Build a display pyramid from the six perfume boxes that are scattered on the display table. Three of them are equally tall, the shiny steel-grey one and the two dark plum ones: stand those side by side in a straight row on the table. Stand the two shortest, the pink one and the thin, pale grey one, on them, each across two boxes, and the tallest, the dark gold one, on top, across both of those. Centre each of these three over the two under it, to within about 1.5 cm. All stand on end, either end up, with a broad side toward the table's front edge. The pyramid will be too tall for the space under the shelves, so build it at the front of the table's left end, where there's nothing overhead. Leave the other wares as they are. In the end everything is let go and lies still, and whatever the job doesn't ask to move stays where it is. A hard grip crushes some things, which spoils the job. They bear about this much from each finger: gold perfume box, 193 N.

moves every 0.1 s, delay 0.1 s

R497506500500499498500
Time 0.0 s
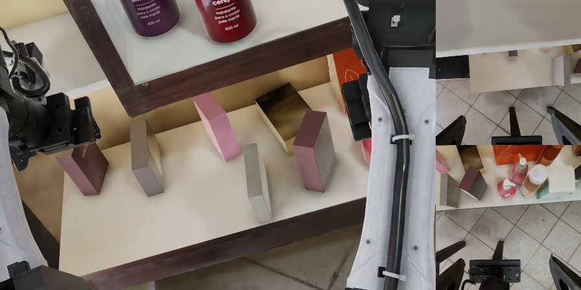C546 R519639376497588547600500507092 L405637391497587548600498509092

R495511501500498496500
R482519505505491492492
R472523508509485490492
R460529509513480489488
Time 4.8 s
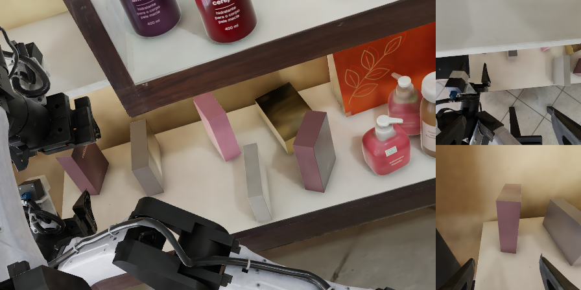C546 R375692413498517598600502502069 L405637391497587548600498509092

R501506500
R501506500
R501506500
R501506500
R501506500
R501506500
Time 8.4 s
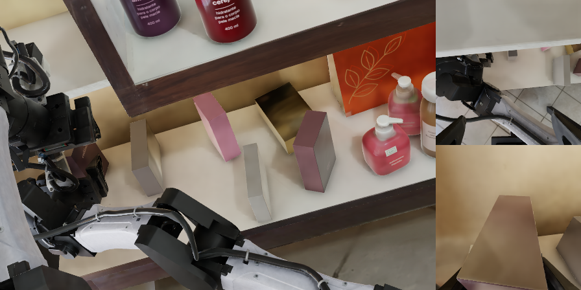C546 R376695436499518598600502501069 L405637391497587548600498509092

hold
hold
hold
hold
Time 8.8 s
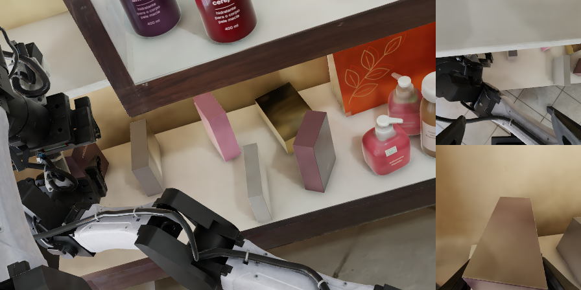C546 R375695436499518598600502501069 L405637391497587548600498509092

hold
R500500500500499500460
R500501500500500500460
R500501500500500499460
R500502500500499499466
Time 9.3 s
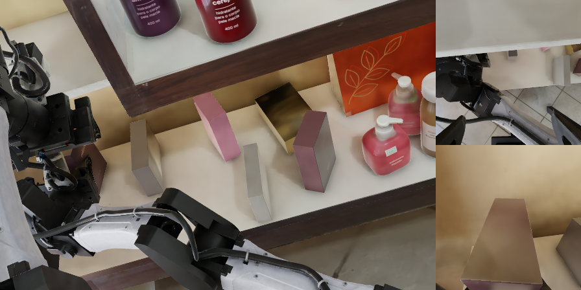C546 R375694436499517598600502501032 L405637391497587548600498509092

R500502500500499499470
R500503500500499499471
R500502500500499499471
R499498500498497499490
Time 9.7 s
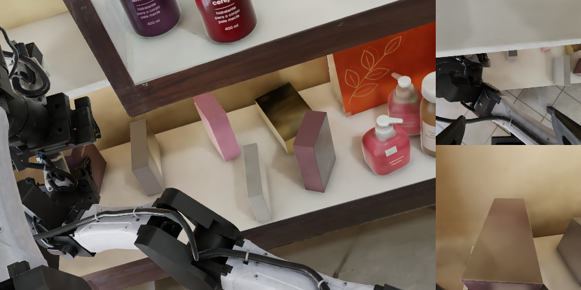C546 R375694436498517599600502501030 L405637391497587548600498509092

R497494500497495499490
R494489501495489503490
R491486502494485507490
R485483493493474507490
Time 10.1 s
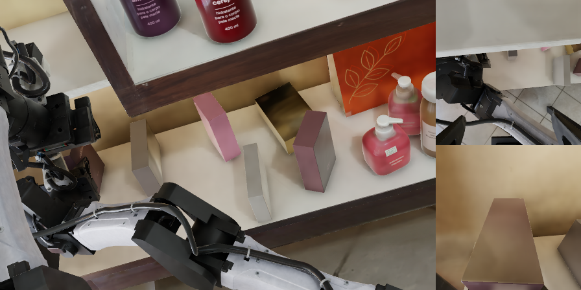C546 R374694435492521597600501508029 L405637391497587548600498509092

R481481484493466506490
R484482475493458502490
R485485468495453499490
R489489462498449498490
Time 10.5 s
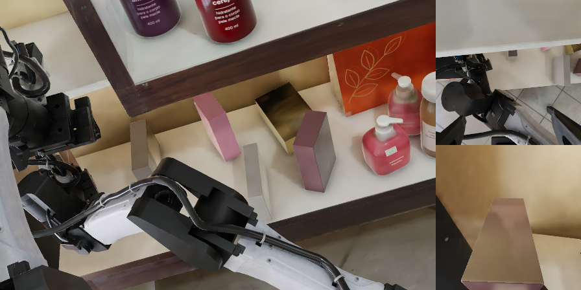C546 R370690427459527587591508540029 L405637391497587548600498509092

R492493458500447498490
R497496455503446499490
R500495452506446501490
R505492450508446504490
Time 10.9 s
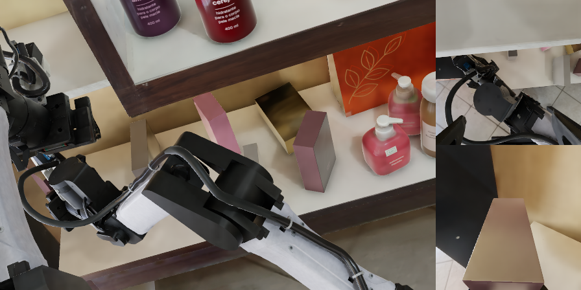C546 R370689414423529557561508579029 L405637391497587548600498509092

R509488447510445506490
R513487451511449508490
R517486455511453510490
R518505463506462507490
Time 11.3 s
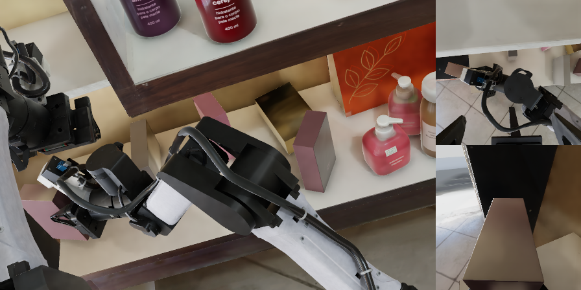C546 R373688401404522516517503599029 L405637391497587548600498509092

R519524471502469502490
R515526480499478500490
R512527488498485499490
R505522491497492498490
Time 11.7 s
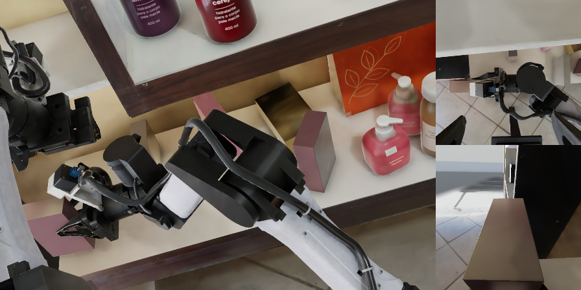C546 R377687393402517490489498599029 L405637391497587548600498509092

R499516492495497497490
R498515496496498497490
R500515498496499497490
R499514498496499498490
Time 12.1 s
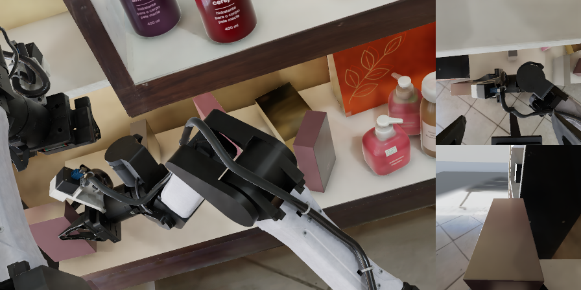C546 R377688392402517486486499599029 L405637391497587548600498509092

R499513499497499498490
R499513499497499498490
R499513499497499498490
R499513499497499498490
R499512499497499499490
R499508499
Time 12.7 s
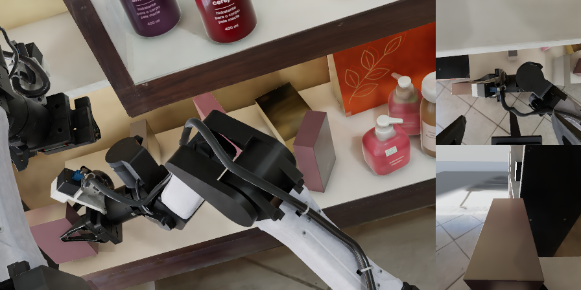C546 R377690391403518486486501599029 L405637391497587548600498509092

hold
R499496500
R499495500
R499496500
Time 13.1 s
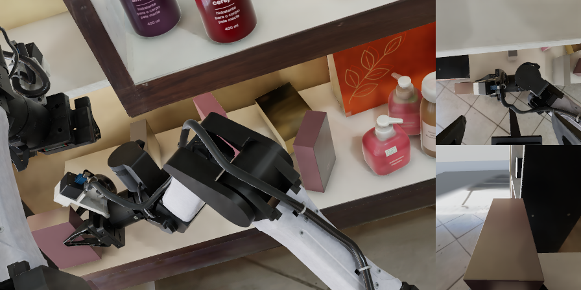C546 R377693391403519485486503599029 L405637391497587548600498509092

R499497501
R499497501
R499497501
R499498501
R500498501
hold
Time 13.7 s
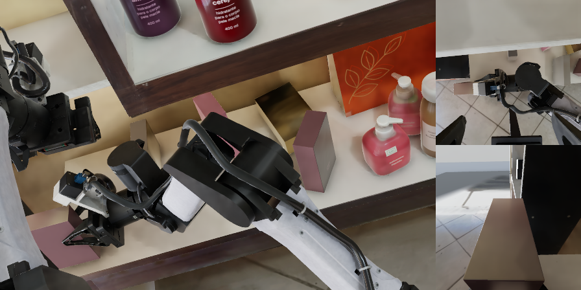C546 R377692391403518485485503599029 L405637391497587548600498509092

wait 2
R500499504502498502490
R501499507503495504490
R501501508503496504490
R503505508503497502490
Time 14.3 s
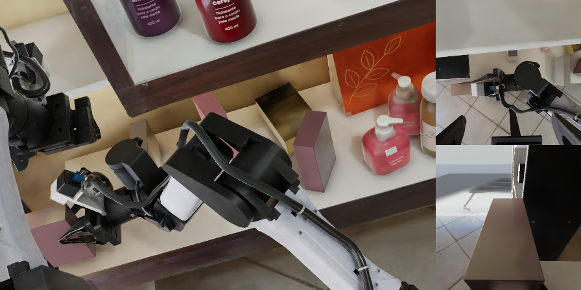C546 R376690391403515482482500598029 L405637391497587548600498509092

R505511504500500498490
R505514500497501496490
R505513499497502496490
R505513500498502496490
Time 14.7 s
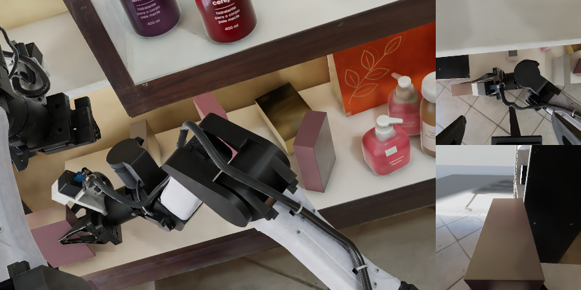C546 R376691391403514480480500598029 L405637391497587548600498509092

R506513501498502496490
R506513502498502496490
R506513502498502496490
R506513502498502496490
R505511501498502497490
R504509500
R502506500
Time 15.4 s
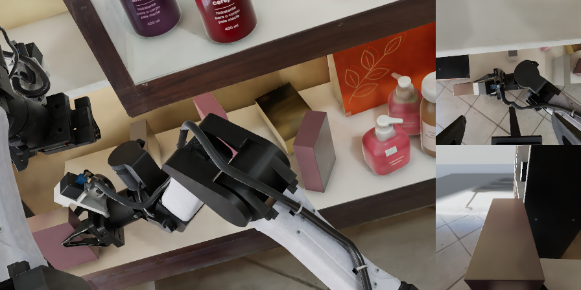C546 R377693391403516481481502598029 L405637391497587548600498509092

R501503501
hold
hold
hold
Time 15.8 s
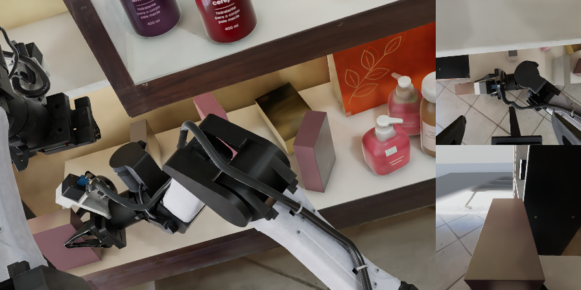C546 R377694391403517481482503598029 L405637391497587548600498509092

R501500500500500500534
R500501500500500500534
R500500500500500500527
hold
hold
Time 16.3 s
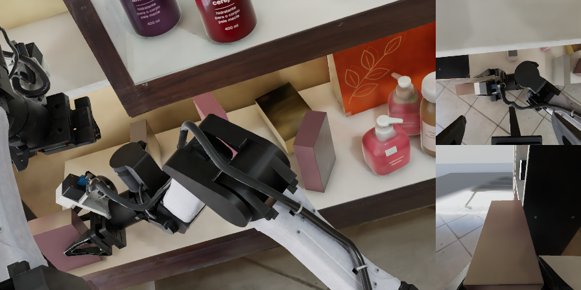C546 R377694391403516482482502598062 L405637391497587548600498509092

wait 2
R511490502503498502500
R521479505505496504500
R538477511508498505500 L501502499
R549470516512499506500 L501505498500498500500
R562469516517505503500 L501512498503497501500
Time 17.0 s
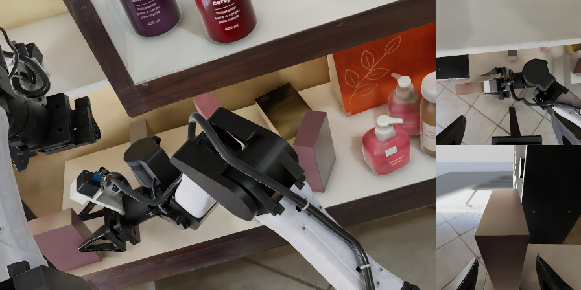C546 R385694393403517482482501598062 L405638391497588548600498509092

R570472515521510499500 L502515499507497502500
R575470510525512498500 L504523498512497504488
R577467509528514498500 L504531498515498505488
R577470508528515497500 L504540497516498507485
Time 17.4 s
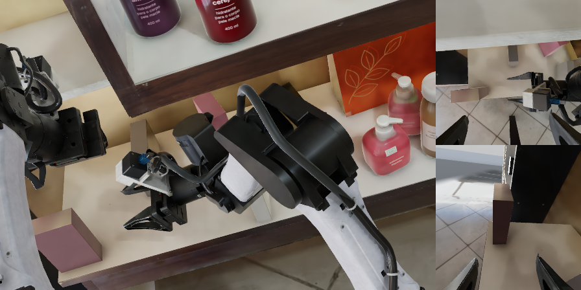C546 R409687396402522496493487599062 L406645392494582557599500510083

R577473507527516497500 L504544498517498507491
R567479506524514497505 L504550503516498507492
R558484504521513497505 L503555507514498506495
R541490502515510497500 L503561514510497503500
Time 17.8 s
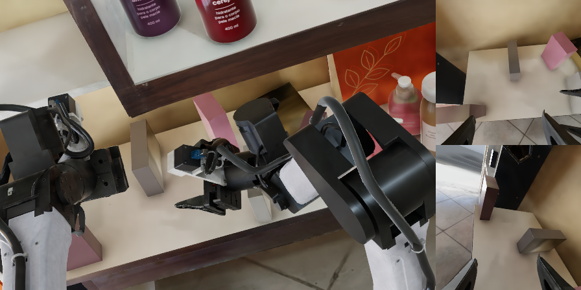C546 R434678398405523518509464593065 L408659395489564576599505510069

R530494501511507498500 L503565518506496500500
R517496501507504498500 L504561518503495497500
R510499500504502499500 L505559517501495496500
R500493499503500500500 L504550512500495495500
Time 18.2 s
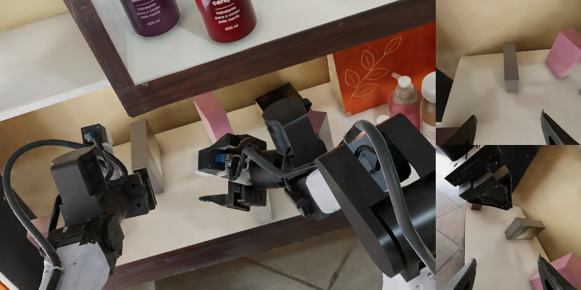C546 R443676398407523527515455588066 L410678403488554583599504512068

R494488500502499502500 L504542507499495496500
R494488500502499502500 L502528503500496497500
R495488501502500502500 L502520501499497498500
R495488501503500502500 L498501504502498499500
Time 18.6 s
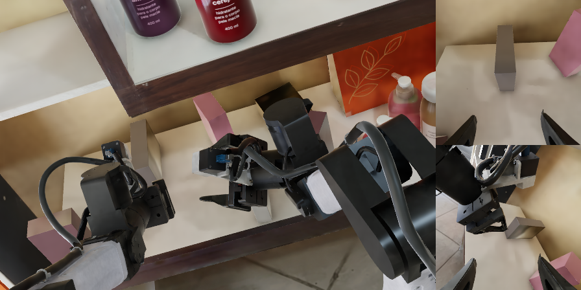C546 R444676398407523528515455588066 L412691406488555583599501514068

R495488501503500502500 L497486508505500501500
R496489501503500502500 L497484508505500501500
R496490500 L498485507505501501500
R496491500 L498485507505500501500
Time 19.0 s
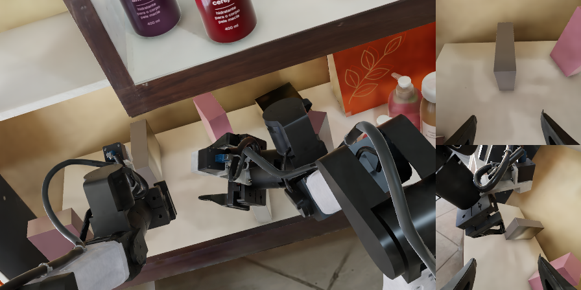C546 R443676398407522528516454588066 L412692406487554583599500515068

R497492501 L498485507505500501500
R499494502 L498486507505500501500
R499495502 L498486507505500501500
R500497501 L498488506504500501500
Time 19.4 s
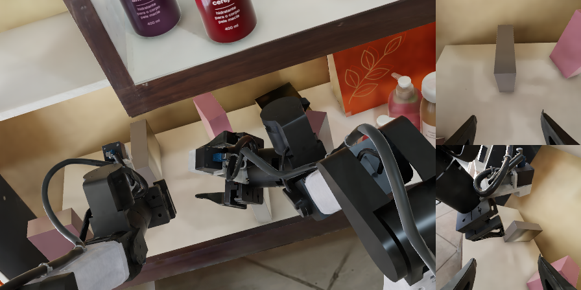C546 R442674398406521528516453587066 L412691407487553584599500515068

L498490504
L498494503
L499497501
hold
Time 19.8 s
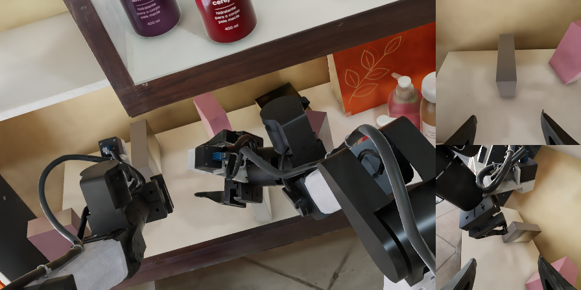C546 R442674398406521529516453587066 L411688408487551585599500515068

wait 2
L500505506499501500500
L500511512498501500500
L497520522497501499500
L494528528495501499500
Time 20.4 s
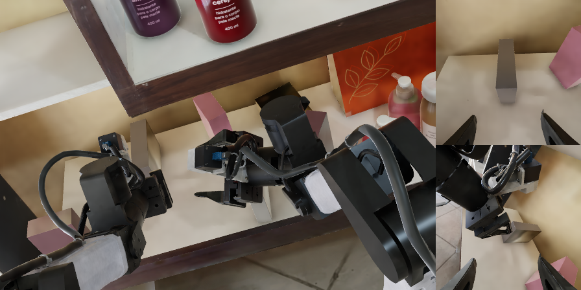C546 R442674398406521529516453587066 L411688411487549586599500515068

L493531531495501499500
L494532532495501499500
L496533530495500499500
L497535528495499498500
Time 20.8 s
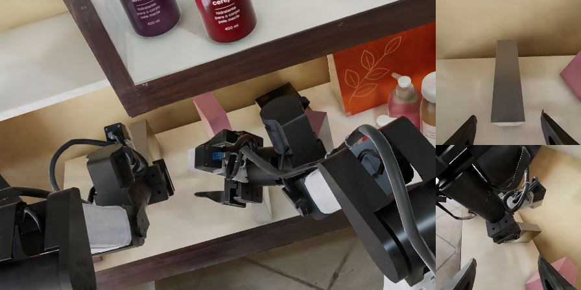C546 R442674398406521529516453587066 L408696423487551585599500514068

L498530520496499498500
L500526514496498498500
L499509508499500499500
L498494507503501500500
